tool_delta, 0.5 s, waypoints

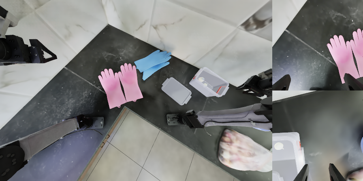R 645 426 131, 18 98 4, 70 -10 -70, 36. L -360 248 203, -2 88 47, 100 -2 7, 92. Camera 566, 2 96 28, 100 -2 0

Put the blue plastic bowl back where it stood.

R491618533485483492501 L500500500500500500501
